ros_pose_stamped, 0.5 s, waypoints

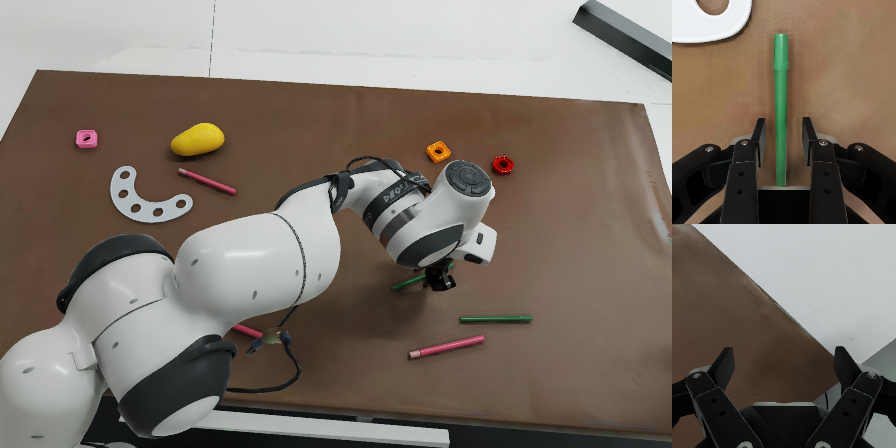R 328 -752 157, 0 0 -100, -72 -69 0, 87. L 410 -170 18, -2 2 -100, -89 -45 1, 34. Camera 14 -5 929, 48 2 -87, 6 -100 1
right_pose: {position: {x: 0.3282, y: -0.7521, z: 0.1575}, orientation: {x: -0.919, y: 0.394, z: 0.003, w: 0.001}}
right_gripper: {position: 0.0872}
left_pose: {position: {x: 0.4099, y: -0.1701, z: 0.0176}, orientation: {x: -0.851, y: 0.525, z: 0.012, w: 0.003}}
left_gripper: {position: 0.0338}

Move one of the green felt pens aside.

right_pose: {position: {x: 0.3283, y: -0.7521, z: 0.1574}, orientation: {x: -0.919, y: 0.395, z: 0.003, w: 0.001}}
left_pose: {position: {x: 0.4124, y: -0.1725, z: 0.0066}, orientation: {x: -0.850, y: 0.526, z: 0.003, w: 0.003}}
